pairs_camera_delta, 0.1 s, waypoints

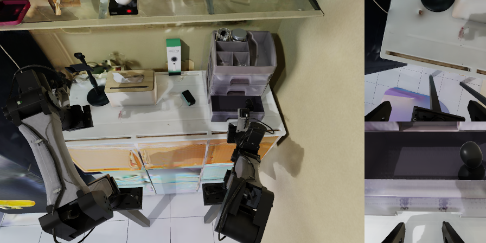R 226 15 890, -3 -50 87, 100 -1 3, 46. L -342 6 671, -11 14 98, 96 -23 14, 92. Camera 779, 0 -52 -85

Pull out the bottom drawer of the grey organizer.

R: position x=+3 y=-7 z=-5 rotation rx=+1.3 ry=+1.4 rz=+0.4 grip=+1 | L: position x=+0 y=-1 z=+0 grip=+1
